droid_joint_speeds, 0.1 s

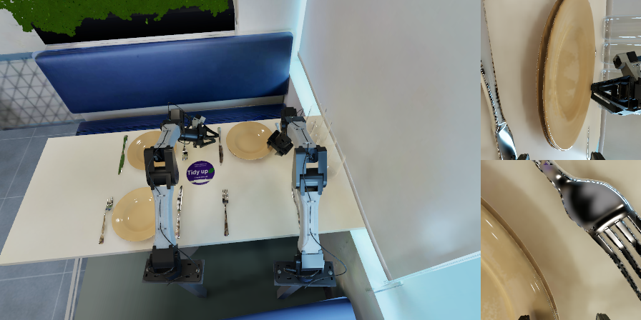R joints 4 139 117 -55 -17 42, 516 -147 29, 19 31 -93, -56 -74 -36, 43. L joints 4 151 129 -50 65 -13, 553 118 68, 19 -89 -41, 0 -42 91, 40. Camera -164 -29 972, 55 3 -83, 2 -100 -2

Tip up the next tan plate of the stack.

[0.00, 0.00, 0.00, 0.00, 0.00, 0.00, 0.54, 0.00, 0.00, 0.00, 0.00, 0.00, 0.00, 0.55]
